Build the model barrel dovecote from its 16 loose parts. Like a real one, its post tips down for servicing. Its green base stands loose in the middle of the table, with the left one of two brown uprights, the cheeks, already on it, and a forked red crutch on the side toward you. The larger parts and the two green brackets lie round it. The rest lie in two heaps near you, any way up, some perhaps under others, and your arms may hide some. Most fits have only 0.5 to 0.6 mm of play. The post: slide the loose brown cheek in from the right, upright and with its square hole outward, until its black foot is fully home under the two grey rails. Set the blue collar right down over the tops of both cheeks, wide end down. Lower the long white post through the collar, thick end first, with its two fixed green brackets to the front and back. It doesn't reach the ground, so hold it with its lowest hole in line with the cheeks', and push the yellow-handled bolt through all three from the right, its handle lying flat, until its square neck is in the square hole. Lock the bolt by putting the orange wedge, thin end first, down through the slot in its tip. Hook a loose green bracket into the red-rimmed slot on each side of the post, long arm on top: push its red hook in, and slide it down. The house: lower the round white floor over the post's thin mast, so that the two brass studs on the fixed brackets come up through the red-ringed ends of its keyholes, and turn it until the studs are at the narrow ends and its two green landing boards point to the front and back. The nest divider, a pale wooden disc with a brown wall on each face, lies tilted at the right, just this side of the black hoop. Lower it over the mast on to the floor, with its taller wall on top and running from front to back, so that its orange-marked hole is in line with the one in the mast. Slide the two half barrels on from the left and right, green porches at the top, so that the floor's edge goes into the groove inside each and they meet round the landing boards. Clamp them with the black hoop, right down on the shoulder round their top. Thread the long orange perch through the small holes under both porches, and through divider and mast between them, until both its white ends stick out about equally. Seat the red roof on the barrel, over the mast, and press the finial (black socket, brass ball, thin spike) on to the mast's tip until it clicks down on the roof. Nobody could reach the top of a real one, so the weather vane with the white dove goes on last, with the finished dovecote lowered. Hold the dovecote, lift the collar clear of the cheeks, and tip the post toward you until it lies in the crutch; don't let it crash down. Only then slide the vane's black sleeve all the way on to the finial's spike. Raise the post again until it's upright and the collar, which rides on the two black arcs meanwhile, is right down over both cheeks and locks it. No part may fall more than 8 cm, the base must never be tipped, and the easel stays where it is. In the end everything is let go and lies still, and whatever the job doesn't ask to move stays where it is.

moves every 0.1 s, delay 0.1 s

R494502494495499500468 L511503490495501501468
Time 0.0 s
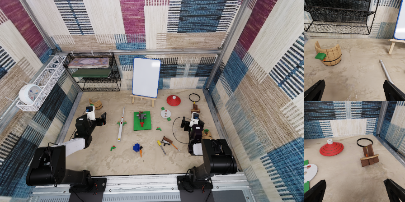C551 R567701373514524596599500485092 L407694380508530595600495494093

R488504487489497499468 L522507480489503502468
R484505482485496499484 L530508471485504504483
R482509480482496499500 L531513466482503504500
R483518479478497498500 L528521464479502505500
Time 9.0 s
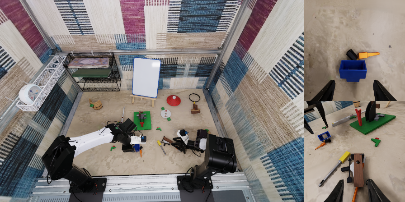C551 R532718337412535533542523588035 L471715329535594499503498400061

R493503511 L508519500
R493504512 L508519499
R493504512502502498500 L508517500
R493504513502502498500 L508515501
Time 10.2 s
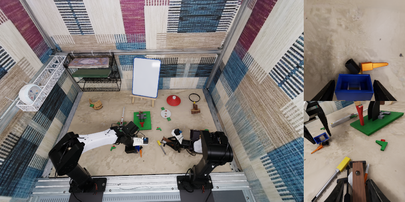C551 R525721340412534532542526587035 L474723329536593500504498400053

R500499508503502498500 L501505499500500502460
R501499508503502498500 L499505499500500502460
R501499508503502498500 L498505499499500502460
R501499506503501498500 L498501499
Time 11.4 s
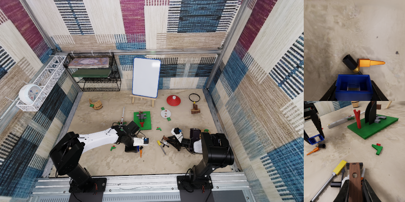C551 R525719342413535535544521587018 L474722328532595497504496400046

R500491500 L504483504503500497490
R500490500 L504483504503500497490
R500490500 L505483504503500496490
R500492500 L505484505503500496490
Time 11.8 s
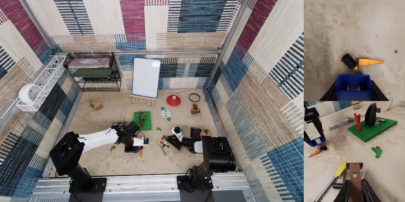C551 R525716342413535535544521587018 L473721328531595497504496400046

R500495500 L504488504502500497490
R500497500 L502494502
R500497501
R500496502
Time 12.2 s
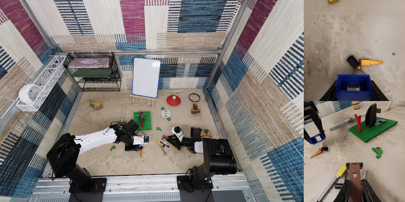C551 R525716342413535535544522587018 L475717329534594500504499400046

R500496502
R500496502
R500497501
hold
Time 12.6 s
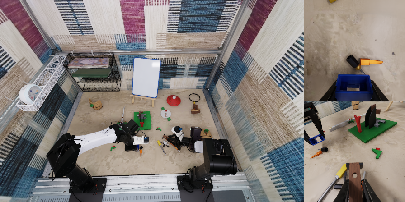C551 R525715342413535535544522587018 L474717329534594500504498400046

hold
hold
R506496500495501494490 L490501495501506505490
R512493500490502487490 L479502491503512511490
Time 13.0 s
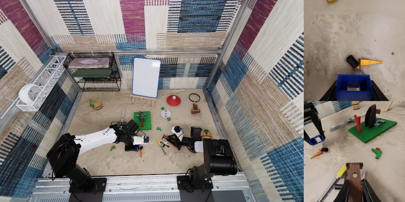C551 R525715342413536534544523587018 L475717329534594499503498400046

R517491500486503481490 L470503488505517516490
R519498493481504477490 L464503488506520520490
R520508485475505476490 L461504487506522522490
R522510482473506475490 L459505487506522523490
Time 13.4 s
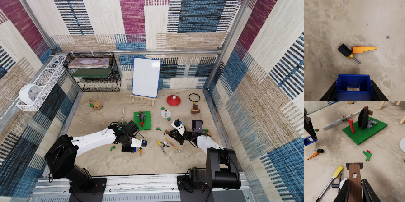C551 R529707347421551535550520584018 L469717326523597499489501401046

R523508482474505475490 L458504488506522523490
R522505483476504474490 L456505487506523524490
R523505484477504474490 L456508486506522524490
R524507485476504474490 L457510486505520523490
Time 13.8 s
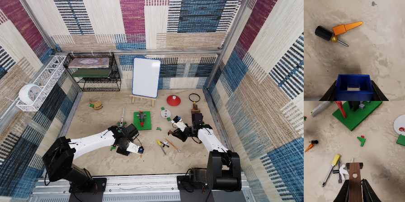C551 R534705346437573527559523577018 L460717323506600502468504405046

R525510485475506474490 L467515491504515518490
R526510485475506474490 L476518496503509513490
R526510485476506474490 L484518500502505509490
R527510486477507474490 L490517501502503506490
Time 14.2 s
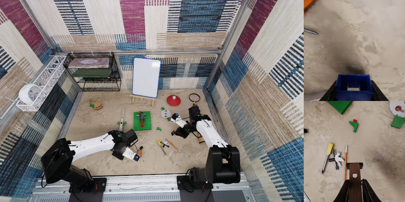C551 R539704346456589515567521571018 L453720319493600505456502410046

R527510487478507474490 L492517502501502505490
R526510487478506474490 L492518501501502505490
R527510488478506474490 L492515501500502505490
R527511487478506473490 L492512500500501505490
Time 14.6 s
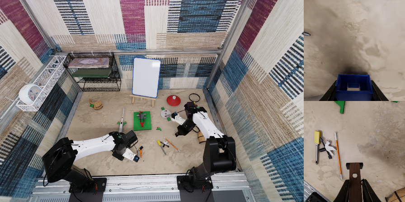C551 R545705346477597500575518564018 L452723320493600506454502411046

R528512487478506473490 L492509500500501505490
R528511486478505473490 L491508499500501505490
R529510487479505472490 L491508499500501505514
R529508486479505472490 L490508498500501505513
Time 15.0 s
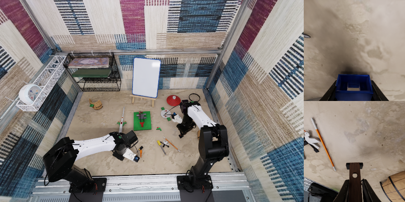C551 R551709347499598483581511558018 L453724320493599507454503411046

R528509486479505473490 L492501498500501505512
R527510487479504474490 L496492498500501503500
R522514487484502479490 L499485498
R516516487488501485490 L501479498
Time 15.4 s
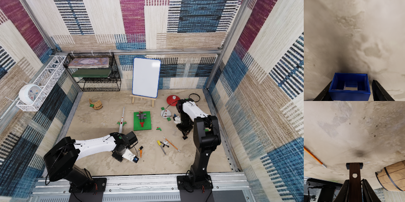C551 R556713347517593467585503552018 L451725320489599507454501411057

R512513487492500490490 L503475499
R510512487493500493490 L503473499
R508514488493499494490 L501479498
R507515489493499494490 L499486497
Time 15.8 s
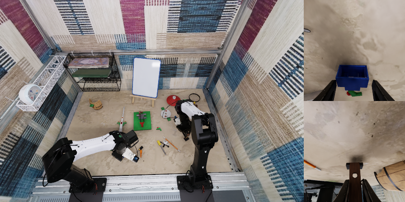C551 R558716346523590463586499551018 L452720320489599507452501412057

R507513489493499495490 L498491497
R507510489494499495490 L499492499
R507507489494499495490 L500492499
R507505489494499495490 L501492500
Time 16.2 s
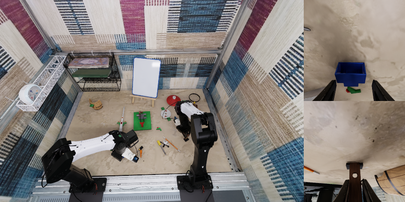C551 R558718346523590463586499551018 L451719319488599506452500412057

R507505489494498495514 L501492500
R507505489494498495514 L502495501
R506505490494499496512 L501498500
R504503493495499497500 L500500500
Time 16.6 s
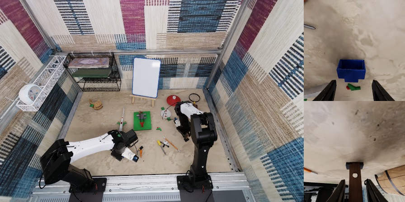C551 R559719345525589461586498551030 L451717319489599507453501412057

R502500495497500498500
R501498496
R498492499
R497487502
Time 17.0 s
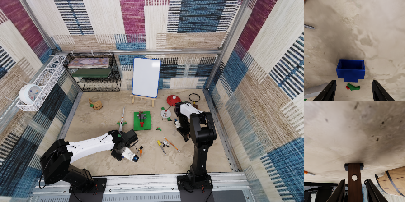C551 R560720344527587459586497552030 L451717319489599507453501412057

R497488504
R496488507
R496488506
R495488506
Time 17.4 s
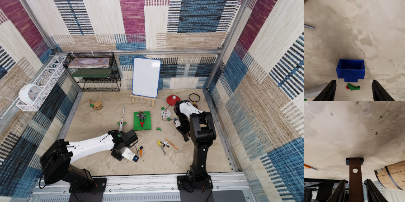C551 R559717344528586458586497552030 L451717319489599507453501412057

R496491505
R496491505
R496491505
R496490507
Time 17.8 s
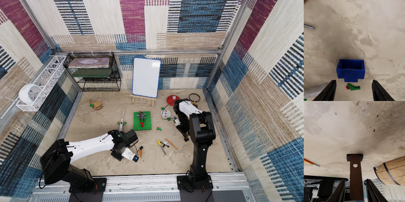C551 R558715345528586458585497552030 L451717319489599507453501412057

R496490506
R496492505
R497495504
R497497503
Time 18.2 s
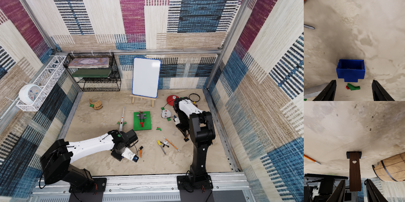C551 R558713346529586458585497552030 L451717319489599507453501412057

R497498503
R497497503
R497498503
R497498503
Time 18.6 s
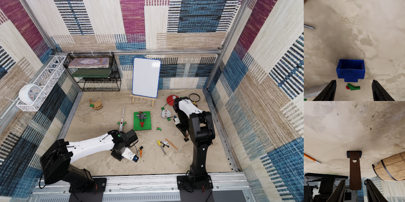C551 R558712346529586458585497552030 L451717319489599507453501412057

R498499502
R498500501
hold
hold
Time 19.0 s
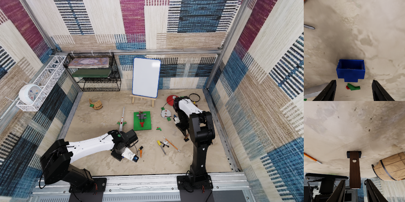C551 R558712347528586458586497552030 L451717319489599507453501412057

hold
R501500499508500505500 L499500500498491501484
R502501497515500510500 L498500500497483502484
R503500496522500513500 L496500499495476503491
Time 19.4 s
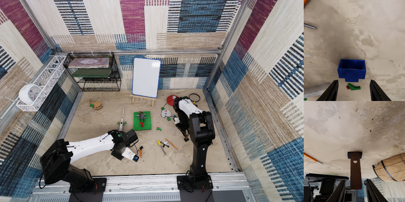C551 R557713346527587459586498551030 L452717320489599507456502410047

R503497502527499515500 L493501496493472504500
R502499508530499516500 L491501494492471504500
R501502510530498517500 L491501492491470504500
R500503512530497517500 L491501491491470504500
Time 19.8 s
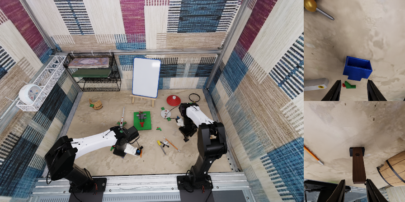C551 R559711341514596477587499549030 L452716322487599502479499402042

R500501514531497517500 L491501491490470504500
R499499515532497516500 L492501491490469504500
R499497515532496516500 L492501491490469504500
R499496515533496516500 L493500490491469504500
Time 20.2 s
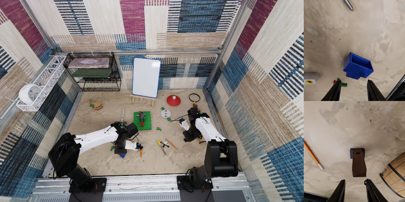C551 R560712338499600501588501548030 L450716322486599492507493400042

R499495515533496515500 L493500490491470504500
R499494515533496515500 L494500491490470504500
R499492515533495515500 L494500492490470504500
R499491515534495514500 L494500491490470504500
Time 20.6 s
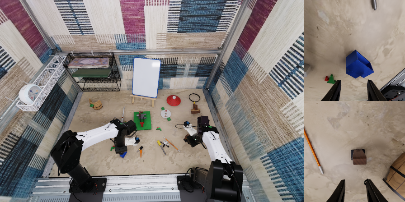C551 R561713336484596525589502546030 L449716322488598484535489407042

R499489514534494514500 L495500490490471504500
R499488513535494513500 L495499491490471504500
R499486513535494513500 L495499492490471504500
R499486512535493512500 L495499492490470504500
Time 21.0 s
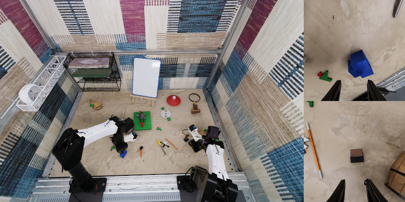C551 R563713335472583548590505544030 L448716323492597476560485421042

R499484511536493511500 L496499491490470504500
R500483509537493510500 L496499491490470504500
R500482507538493509500 L497499492490471503500
R501482506537493509500 L497499492490470503500
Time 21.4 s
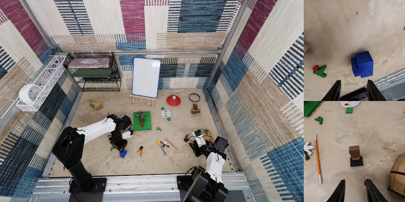C551 R564713334462564567590508543030 L447716323498595470579483442042

R501483504536494509500 L497499492489470503500
R500485505529494504500 L497500492489470504500
R498484505523495498500 L496500491489471504500
R499483506518495494500 L496500491489471504500
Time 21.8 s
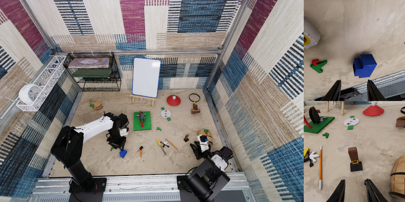C551 R565712333455542579589512544030 L446716324506594467593482467042

R500487505513497494500 L496500491489471503500
R500492503510498495500 L496501490489470503500
R501493503509498496500 L496501490489470503500
R501495502507499496500 L497500491490470503500
